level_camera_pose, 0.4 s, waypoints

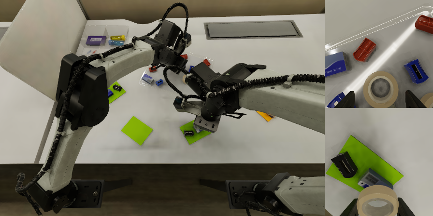R 133 484 167, -1 100 2, 39 -1 92, 46. L 61 508 457, 45 78 44, 71 -1 -71, 63. Camera 541, -2 91 42, 100 3 0
R533621292499600502539499592046 L515627364545578544571499429063

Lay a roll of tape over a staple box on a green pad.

R534626291501600500539499592035 L516629365545577545571500429064
